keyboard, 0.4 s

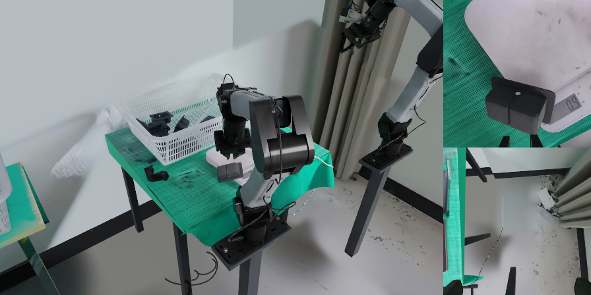R 468 380 1154, -27 88 39, 83 1 56, 92. L 29 586 776, -4 94 34, 99 -1 14, 17. Camera 692, 0 58 81, 100 0 0

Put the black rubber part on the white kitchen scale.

L> a20 f13 s19 i14 e4 l11 z73
